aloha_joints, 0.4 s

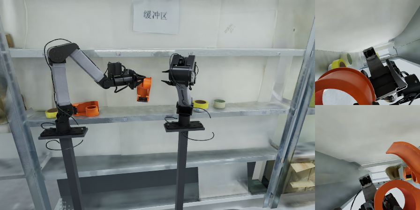R joints -25 47 18 25 -79 95, 242 -235 238, 58 81 0, -15 10 -98, 51. L joints -62 91 41 50 0 -72, 221 -106 233, 46 -89 -1, -28 -15 95, 13. Camera -841 -55 435, 94 -12 -33, -13 -99 0
[-1.086, 1.592, 0.721, 0.871, 0.006, -1.262, 0.14, -0.441, 0.821, 0.311, 0.440, -1.384, 1.665, 0.55]

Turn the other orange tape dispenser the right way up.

[-1.158, 1.569, 0.829, 0.521, -0.089, -1.124, 0.01, -0.677, 0.790, 0.355, 0.191, -1.473, 1.352, 0.56]
